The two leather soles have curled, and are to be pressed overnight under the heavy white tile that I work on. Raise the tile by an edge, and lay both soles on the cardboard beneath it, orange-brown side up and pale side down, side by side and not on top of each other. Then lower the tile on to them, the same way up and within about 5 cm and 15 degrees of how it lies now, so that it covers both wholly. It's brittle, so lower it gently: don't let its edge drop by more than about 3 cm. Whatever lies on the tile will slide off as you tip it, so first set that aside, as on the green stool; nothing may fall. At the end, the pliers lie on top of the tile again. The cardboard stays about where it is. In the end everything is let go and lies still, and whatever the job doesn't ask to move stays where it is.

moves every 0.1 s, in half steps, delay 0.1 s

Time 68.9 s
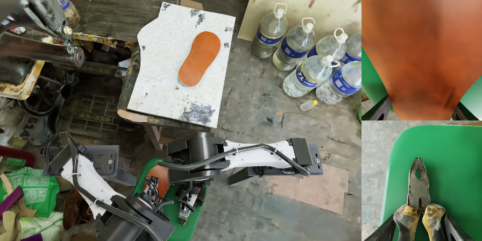C570 R506745252484582445405503533068 L467744247499600494597500475078

R500500500500500500523 L501500498500500500514
hold
hold
hold
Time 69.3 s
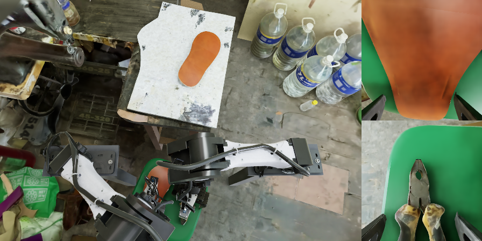C570 R506745252484582445405503532091 L467744247499600494597500475091

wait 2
R500486500 L501486498
R500472500 L501472498
R500446500 L502446496
R493422501 L511424492496500495500
R497390505499506502500 L512398490497504489500
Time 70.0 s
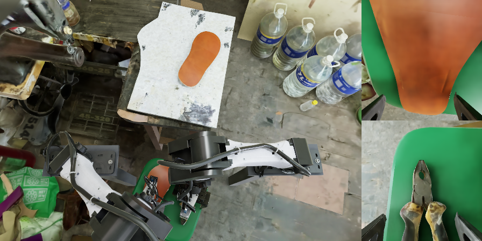C570 R508740252486582445406505532091 L466738247497600496597502475091

R506372510498510499500 L512380490498506486500
R526354520496522491500 L518364491500512478500
R541348529495530484500 L525358491502518470500
R551348536491540479500 L530356502504518466500
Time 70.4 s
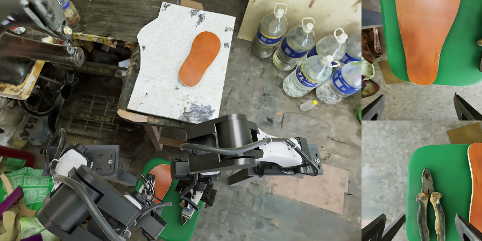C570 R513718255486583446409511540091 L467716246503600495596496471091

R554350540491546479500 L532356512507518465500
R559358547488556476500 L540360532506512463500
R561364552486564475500 L547362547506508463500
R552384559481574476500 L551378570507502465500
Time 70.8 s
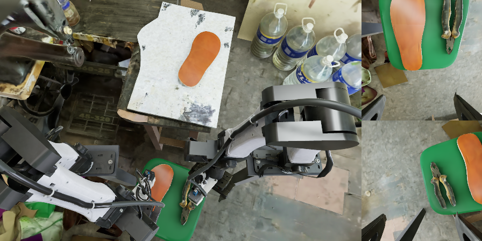C570 R524692264484583446427527563091 L471692250519598496592481466091

R544402562480580478500 L556392583510498469500
R537428562475582478492 L556408586511498470500
R532444560474582480492 L559418585513498471500
R527458560472582481490 L557428589517498473500
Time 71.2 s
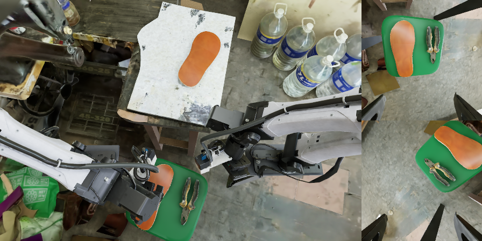C570 R530678276469580448466541585084 L477677264531595501591470471091

R523464560471582482494 L553436593520500474500
R517472563470582489492 L549444596525500479500
R511476565468580492494 L547448599526500480500
R510482566467580498492 L546454606532500483500
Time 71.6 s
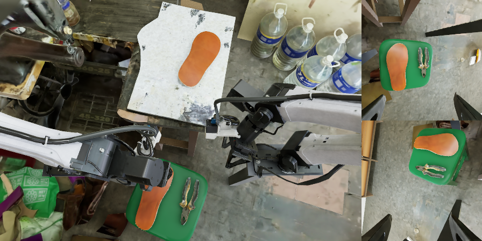C570 R533673289452576456511555583073 L483670280539592511590465473091

R509486568465580502494 L548454611533500484500
R512492572462580507492 L550456616537502486500
R515500571459578513494 L549460623540504489500
R515508575459576522491 L547468631544504498500
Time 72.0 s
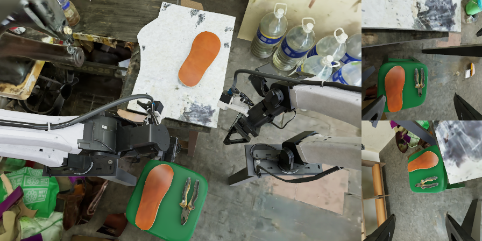C570 R535672304432568472544568559062 L490666298545586525588462472091

R515510578461574527493 L547470638546506502500
R519514584461570536500 L550474650551508506500
R521516590460566542500 L550478659553510510500
R521520593462556550500 L550484664556512518500
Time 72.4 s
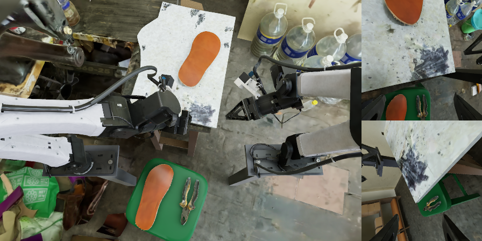C570 R539676322415553496550582527056 L499664322545578543588468465091

R519516598468548553500 L547488665556512523500
R518512611475536557500 L547490665555512529500
R519510618478530559500 L547490665554512531500
R510508602485518555500 L542498648549512531500
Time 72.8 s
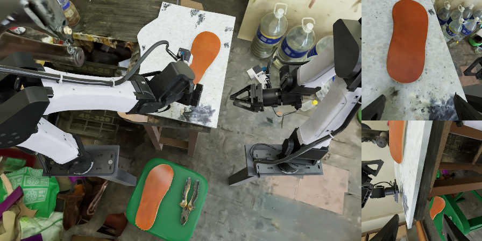C570 R543683341406530512531595505056 L508665348540569560589487456091

R498500580485506551500 L537506632543512529500
R479490541486494540500 L522518588530508525500
R466484514494488529500 L512522554522506518500
R470484498498490517500 L506508528515504510500
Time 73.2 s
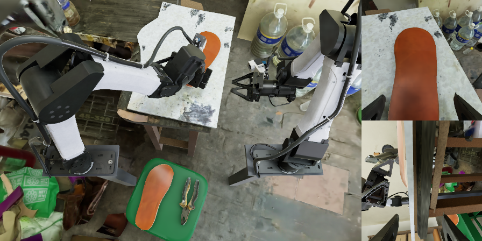C570 R543684352402512513511599498056 L512670364536563569587505450091

R479490493497492510500 L505496521511500506500
R490494497497498505500 L502486517509498500500
R493496496 L504484518508498497500
R492498494494498503500 L503486515505498498500
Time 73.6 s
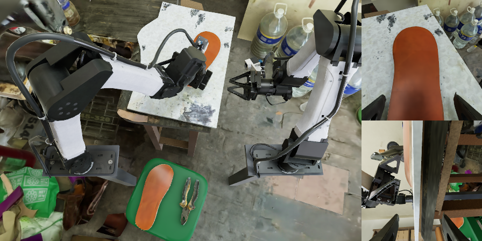C570 R541683352401508512508600501056 L513671364536563569586508449091

R491498486491496504500 L502488514505498498500
R493500487495496502500 L503490511
R496500495 L503494508
R500500504509500500500 L503498504
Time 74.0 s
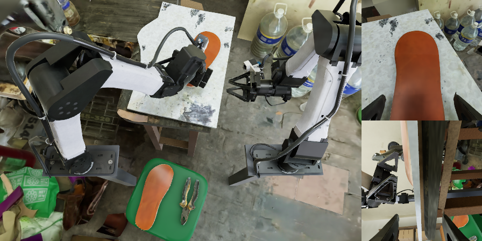C570 R540683350401507510507600494056 L513670366535561571586508450091

R501500507507500499500
hold
hold
hold
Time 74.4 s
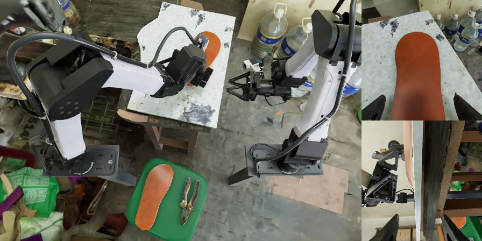C570 R540683351401507510507600498056 L513670366535561571586509450091

hold
L496512503499496502500
L492524503495494504500
L492522503495494504500
L493512501
L496504500
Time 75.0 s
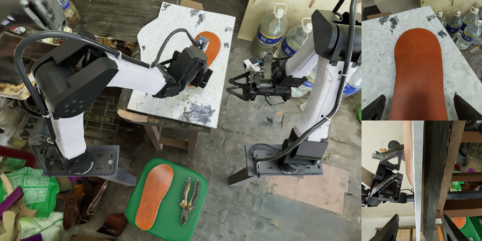C570 R540683351401507510507600498056 L512672367533562571587510451091

hold
L496504498
L496504498
L496504498
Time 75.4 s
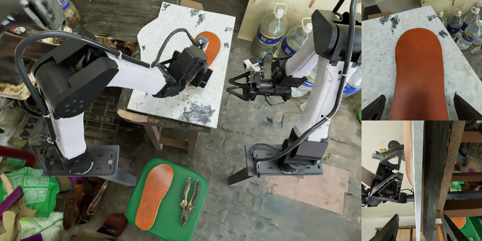C570 R540683351401507510507600498056 L512672367532562571587510452091

hold
hold
hold
L496518498498500504500
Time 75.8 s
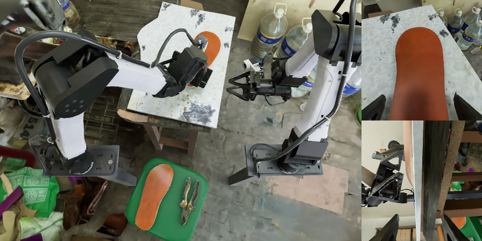C570 R540683351401507510507600497056 L512672367532562571587509452091

L493534496496500507500
L492540494494500508500
L494532495495500506500
L497516496
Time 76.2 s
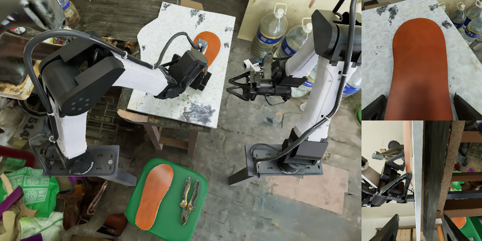C570 R540683351401507510507600497056 L511678366530565570587511452091

L498510499
L498510499
L498510499
L499510497
L497508496
L497508496
L497508496
L497508496
L497508496
L497508496
L497508496
L497508496
L497508496499502502460
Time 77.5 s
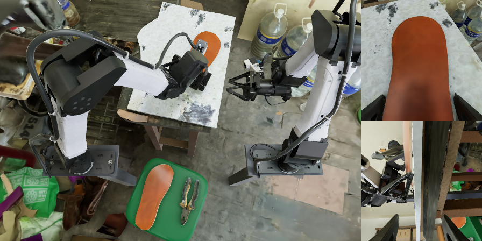C570 R540683351401507510507600497056 L511678366530565570587511453091

L497508496499502502460
L495506497499500502460
L495506497498500504460
L495506497498500504460
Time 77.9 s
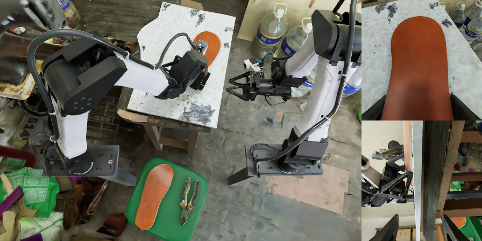C570 R540683351401507510507600497056 L511678366530565570587511452081

L496506498
L496506498
L496506498
L496504498
L498504499
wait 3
L500488500503500499490
L503474504505500496490
L506448505507500490490
L511422508512500486490
L500400478510500485490
L490380445507500483490
L479384403507500479490
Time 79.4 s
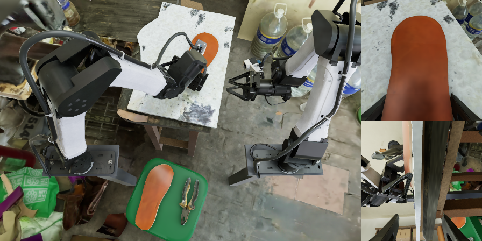C570 R540683351401507510507600497056 L507675362527569567587513452081

L481400373505500473490
R488498493499494502500 L472430355501500476490
R474496484499490502500 L467442356501500476490
R460496477503484504500 L465442360503504472490
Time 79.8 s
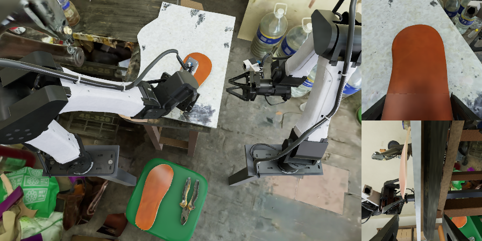C570 R539683350401507508507600496056 L500669336531571563583512446081

R453492469502480505500 L465442360501508471490
R460492468499482506485 L465446360501516471490
R467490472499486506485 L469450362501520469490
R483492484502492505493 L468454359500530470490
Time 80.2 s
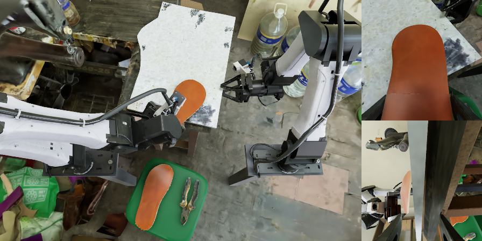C570 R532683346400507498507600497041 L491667310541572556573510433081

R492492494502496505500 L466458358498536470490
R496492498503498506500 L475460376496536469490
R497492501504500505500 L483462399493530469490
R498492499504500505500 L496466444493512474490
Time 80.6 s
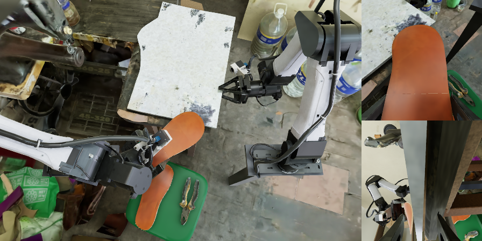C570 R531683345400506496506600496041 L483666287557571542552508415081

R497492496 L506470476492500476490
R497492496 L511472497493492478490
R498494495 L512472499495494479490
R499496493 L513472498494496481490
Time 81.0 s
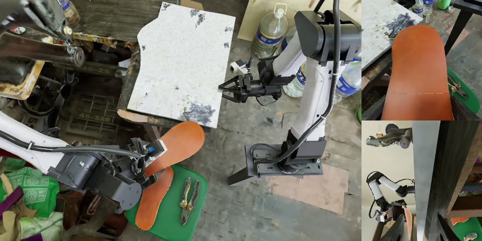C570 R531682345400505496505600498041 L482665284560570540551506414081

R500496496 L513474498494496481490
L511478497497496485490
L505488498498498490490
R499496502 L503494499
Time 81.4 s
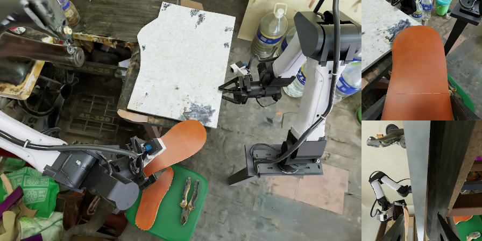C570 R531682344400504496505600496041 L484662284564566540552501415081

R499496502 L503496499
R499496502
R501496503
R501496503
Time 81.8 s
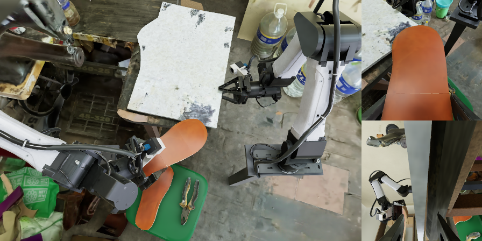C570 R531682344400504496505600496041 L484662284565565540553500415081

hold
hold
hold
hold
R501500503503500499460
